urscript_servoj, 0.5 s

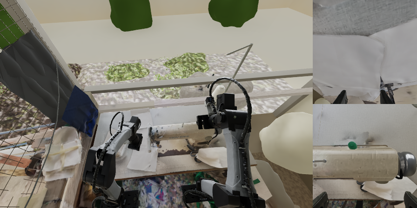R joints -12 76 99 -84 -6 -11, 274 -270 323, 48 0 -88, 0 -100 0, 93. L joints -18 99 68 -59 9 -91, 277 115 74, -6 -15 -99, 96 -28 -2, 42. Camera -49 1 902, 63 -3 -78, -8 -100 -3
servoj([-0.2103, 1.3334, 1.7199, -1.4640, -0.1007, -0.1840]) # right
rq_move(0) # right
servoj([-0.3093, 1.7353, 1.1788, -1.0329, 0.1590, -1.5894]) # left
rq_move(139) # left

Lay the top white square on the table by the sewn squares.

halt
